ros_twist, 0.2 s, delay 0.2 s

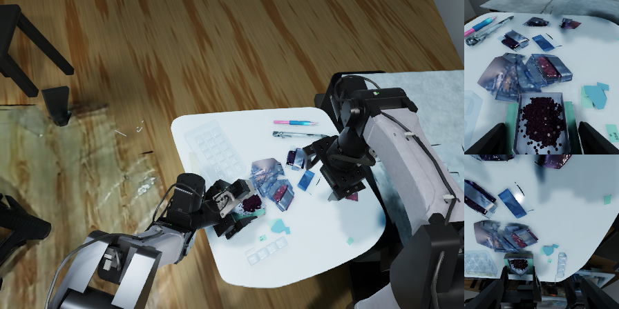R 294 -236 148, -5 17 -98, -97 -25 0, 79. L 316 -77 33, 19 -84 -51, -98 -22 1, 77. Camera 69 11 816, 44 -10 -89, -22 -98 0

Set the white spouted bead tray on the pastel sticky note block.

right_twist: {linear: {x: 0.000, y: 0.000, z: 0.000}, angular: {x: 0.00, y: 0.00, z: 0.00}}
right_gripper: {position: 0.080}
left_twist: {linear: {x: -0.002, y: 0.003, z: 0.041}, angular: {x: -0.03, y: 0.01, z: 0.01}}
left_gripper: {position: 0.088}
